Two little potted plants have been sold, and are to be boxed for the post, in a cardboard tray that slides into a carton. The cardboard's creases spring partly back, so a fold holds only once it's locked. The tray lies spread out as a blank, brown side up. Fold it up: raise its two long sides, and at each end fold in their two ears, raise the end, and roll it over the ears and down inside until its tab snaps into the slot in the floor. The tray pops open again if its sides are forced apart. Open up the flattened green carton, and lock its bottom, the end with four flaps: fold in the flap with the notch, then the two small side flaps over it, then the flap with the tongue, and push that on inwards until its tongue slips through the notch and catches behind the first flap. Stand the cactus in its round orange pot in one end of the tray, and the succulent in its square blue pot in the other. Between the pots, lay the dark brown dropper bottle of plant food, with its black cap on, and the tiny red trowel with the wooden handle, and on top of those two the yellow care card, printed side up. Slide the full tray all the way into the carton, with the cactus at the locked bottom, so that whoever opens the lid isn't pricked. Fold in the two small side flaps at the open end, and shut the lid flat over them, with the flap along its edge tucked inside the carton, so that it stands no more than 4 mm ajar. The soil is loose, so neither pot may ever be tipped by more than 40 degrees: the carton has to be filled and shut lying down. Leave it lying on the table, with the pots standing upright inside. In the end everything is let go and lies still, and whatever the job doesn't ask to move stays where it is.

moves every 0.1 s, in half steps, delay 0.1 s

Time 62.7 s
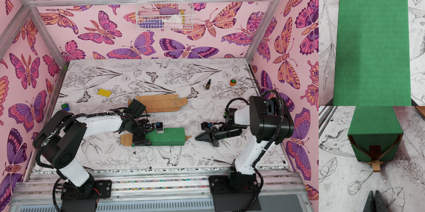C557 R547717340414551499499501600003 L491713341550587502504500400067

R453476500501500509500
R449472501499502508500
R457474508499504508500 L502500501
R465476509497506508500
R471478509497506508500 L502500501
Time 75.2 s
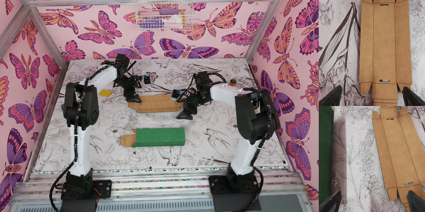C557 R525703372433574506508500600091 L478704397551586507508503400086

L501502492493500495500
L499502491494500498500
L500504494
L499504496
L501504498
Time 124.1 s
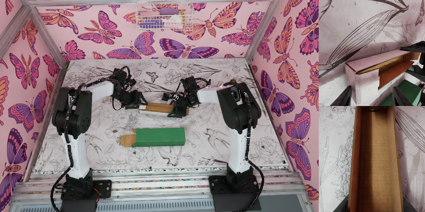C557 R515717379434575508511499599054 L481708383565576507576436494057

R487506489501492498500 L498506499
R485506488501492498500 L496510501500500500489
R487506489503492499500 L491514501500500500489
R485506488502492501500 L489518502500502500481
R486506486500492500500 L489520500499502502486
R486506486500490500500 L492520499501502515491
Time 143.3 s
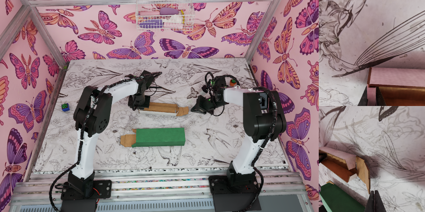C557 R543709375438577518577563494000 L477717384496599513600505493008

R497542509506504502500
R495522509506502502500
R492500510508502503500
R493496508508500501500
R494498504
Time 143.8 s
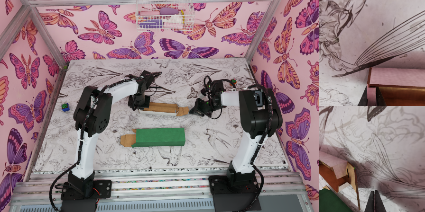C557 R541715376438576520576564492000 L477717384496599513600505493008

R494498504
R492494504504502499514
R492490504504502499513
R490478505504502499530
R487466508504502499520
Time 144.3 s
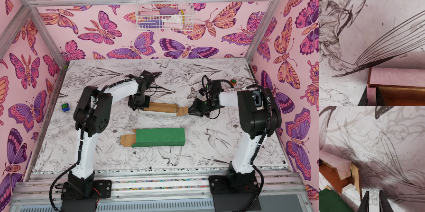C557 R539715376437575519575565492017 L477717384496599513600505493008

R490462509507502498511
R495464507506502496500
R499462508508502496500
R500458513510502497500
R502462513509502499500
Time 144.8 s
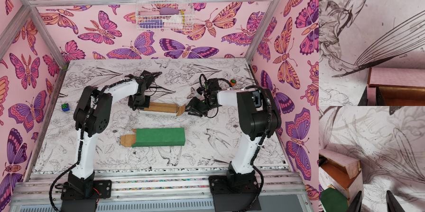C557 R536713376437576518575565491032 L477717384496599513600505492008

R504468512509502499500
R505474510509502499500
R505476510509502499500
R505476510509502499500
R505476510509502499500
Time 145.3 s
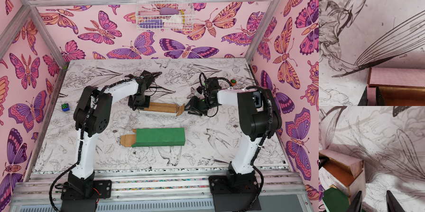C557 R536711376437576518575565490032 L477717384496599513600505492008

R505478510509502499500
R504486508507500498500
R503496503
R503502503
hold
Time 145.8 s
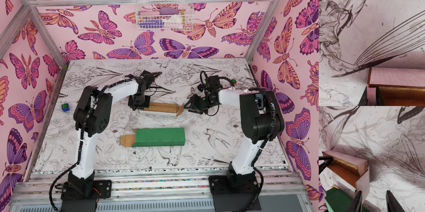C557 R536708377438575521576565492032 L477717384496599513600505492008

hold
R495504502500500500512
R486508504500500500512
R478510503500500500517
R471512504502500501511
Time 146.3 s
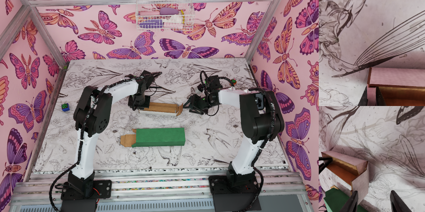C557 R536708377438576521576564493046 L477717384496599513600505492008

R459512507499500502508
R450512508
R446512508
R449514507
R461516507
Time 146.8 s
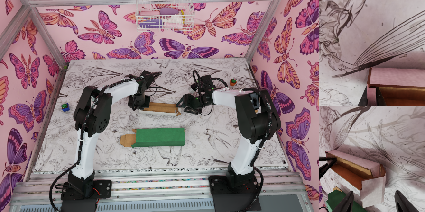C557 R527707378437575522576565495056 L477717384496599513600505492008

R472516507496506501500
R478516507496506501500
R476514506
R474512508
R476510506
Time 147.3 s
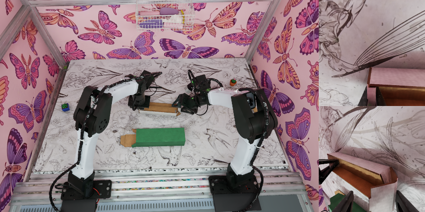C557 R523707378439576522576564493056 L477717384496599513600505492008

R477506505
R475502504
R473500503
R471496504
R475498504
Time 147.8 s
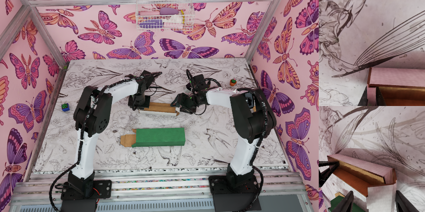C557 R522707379440576523577563492056 L477717384496599513600505492008

R480502501
R485506501
R485506501
R485506501
R485506501
R485506499
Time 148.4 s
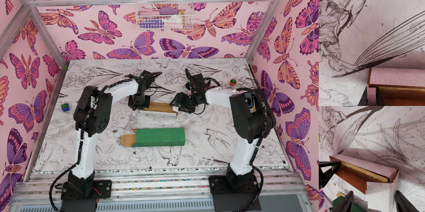C557 R521707379439576523577563492056 L477717384497599514600505493008

R488506498
R492504497
R494502498
R496502499
R497502497
R497502497
R497500497
R497500497
R497502497
R497502497
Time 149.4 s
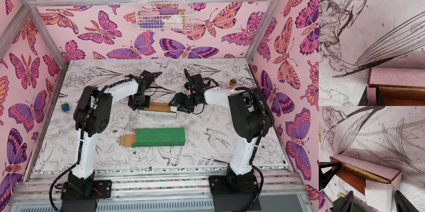C557 R519707380439576523576564492056 L476717384496599514600505493008

R497502497
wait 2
R503502497500498500489
R508504496500498500489
R512504496500498500481
R514502496502498501487 L505500498
R510502497500498487491 L504500499
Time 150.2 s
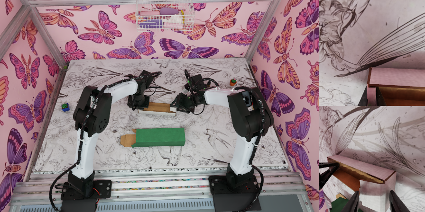C557 R520709380439576522576564491038 L476717384496599513600505493008

R503500497501496475500 L504500499
R503500499498498463500 L504500499
R503502499497498454500 L504500499
R503504499497498450500 L504500499
R503504497497498448500 L504500499
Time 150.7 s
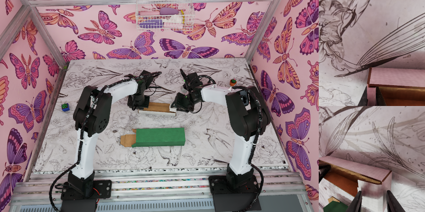C557 R520710380448583520583554490033 L476717384496599513600505493008

R505504498499498449500 L504500499
R508506496499500449500 L504500499
R510504497499500449495 L504500499
R510506497497502448495 L504500499
R510504497497502450500
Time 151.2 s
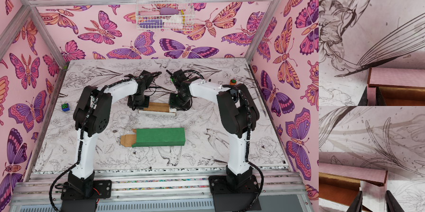C557 R520711380477596516597524491030 L476717384495599513600506493008

R508504496497502450500
R510506497500502464495
R511510498502502477495
R510510497502502488500
R509512499501502492500
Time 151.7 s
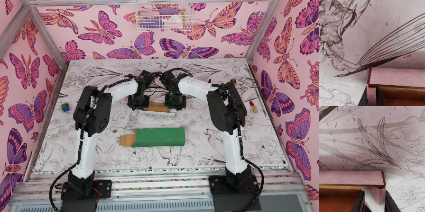C557 R520713380498599514600503491025 L476717384495599513600506493008

R510514497501502492500
R510516497500502494494
R511514498502502494494
R510514497
R505512498
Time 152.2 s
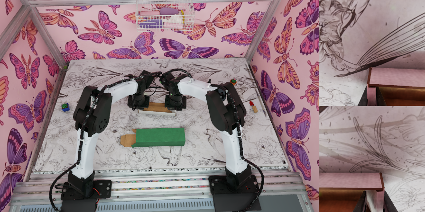C557 R521714379500599514600501491020 L476717384496599513600505493008

R504506499
R504506499
R504506499
R504506499
R504504499
R504504499
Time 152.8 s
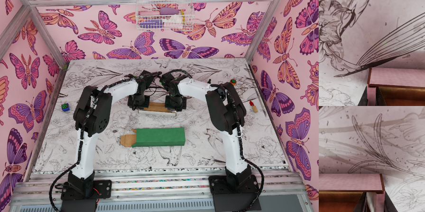C557 R521715379500599514600502490020 L476717384496599513600505493008

R504502499
R504502499
R504500499
R504500499
R504500499
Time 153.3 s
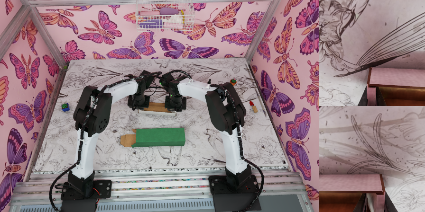C557 R521716379501599515600501490020 L476717384496599513600505493008

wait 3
R508500501499500497491
R513498500498500499491
R515500499500500500490
R515500499499498502494
R513496500
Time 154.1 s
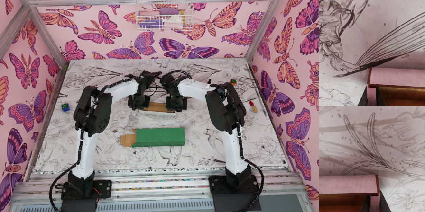C557 R523716379503599515599498490009 L476717384496599513600505493008

R511496500
R511496500
R511496500
R511496500
R511496500
R511496500
R511496500
R511496500
R511496500
R511496500
R511496500
R511496500
R506496500499500502536 L500498500500500500536
R504496499500500500536 L500496500500500500536
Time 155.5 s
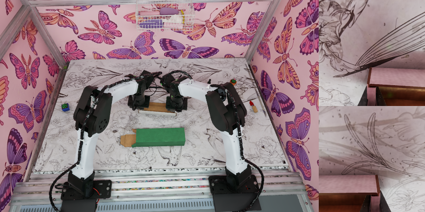C557 R522716379502599515600500491015 L477717384497599513600504492016

R508494501501500498522 L491496501501498503521
R517492500500502494500 L469494508501494509500
R522472497498502493500 L459472513502492511500
R522450497498502493500 L457452512502492511500
R522430497498502493500 L457432512502492511500
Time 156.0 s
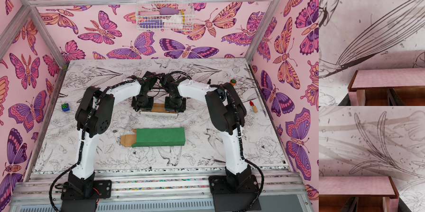C557 R520716379499599516600503492044 L482717383502599513599500489044

R521410501500502494500 L454420509502492511500
R521400501502502494500 L453410507502492511500
R521392501 L453402507505492510500
R521406501506502496500 L454416509507492511500
R521424501505502498500 L454432509507492509500
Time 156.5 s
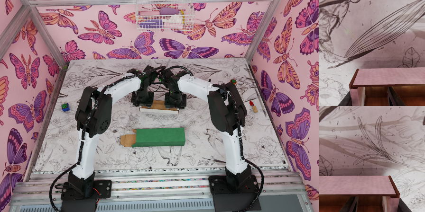C557 R520708379501599513600500492044 L482709383501599511599500489044

R521442501505502498500 L454448509507492509500
R521450501505502498500 L455456507507492509500
R521452501506502496500 L454456509507492509500
R521452501506502496500 L454456509507492509500
R520456503506502496500 L461460509507494509500
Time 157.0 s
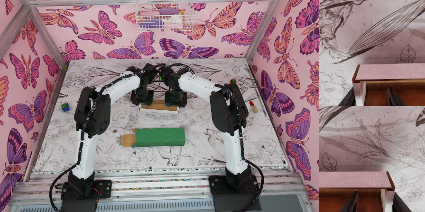C557 R521705379500599513600501492044 L482706382501599511599500489044

R518470504504502495500 L467474509506494508500
R516488502 L478490509504496508500
R513504500 L488502504
R509508499 L496506501
R504508501 L499506502
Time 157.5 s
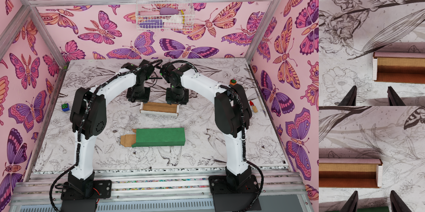C557 R522699379502599516600500491044 L477701383497599514600504492044

R502508501 L502506501
R501508503 L504506501
R499508502 L504504501
R499508502 L504504501
R499508502 L504504501
R500508500 L502504501
R500508500 L502506501
R498508499 L502506501
R498506499 L502506501
R498506499 L502506501
R498506499 L502506501
R501504498 L502506501
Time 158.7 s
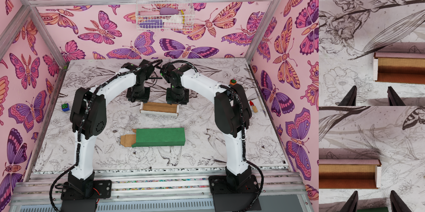C557 R522699379502599515600499491044 L477701384497599514600505492044

L502506501
L503504499
hold
hold
hold
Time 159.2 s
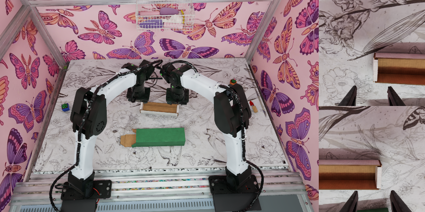C557 R522700379502599515600499491044 L477701384496599514600505492044

hold
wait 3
R527490508 L471498498500498500500
R554482515504500501500 L440496496501496498500
R577472523 L413494492500494500500
R555466518508498503500 L429482492
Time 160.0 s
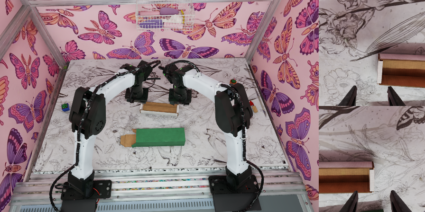C557 R528701380504599513599497490044 L473704383496599512600505494044

R548454521511494504500 L437466499508498496500
R551454518511494504500 L436466496510498495500
R567456522511494504500 L419472488506496496500
R553462519509496503500 L435476492505496498500
R554462521510494501500 L434476495505496498500
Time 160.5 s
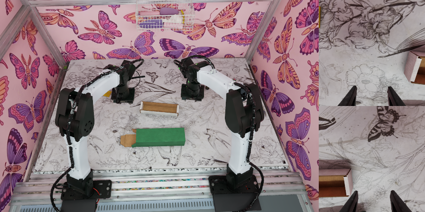C557 R542697384504599516599498487044 L457702383495599512600505501044

R554460521510494501500 L433478491505496498500
R565458521512492502500 L421478484505496498500
R551460518511494504500 L438476489505496498500
R553460519512494502500 L436474490507496498500
R554460521512494502500 L434478489507496498500
